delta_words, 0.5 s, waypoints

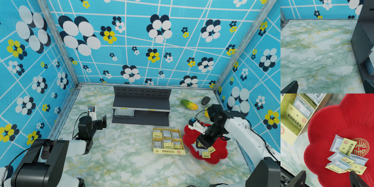R 345 689 279, -13 99 -3, 75 12 65, 62. L -244 715 448, 1 40 92, 100 -1 -1, 93. Camera 797, 2 74 67, 100 -3 0

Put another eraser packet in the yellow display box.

R right 60 down 11 near 25 tipnear 2 cw 37 tipleft 6 open 1 L right 1 tipaway 0
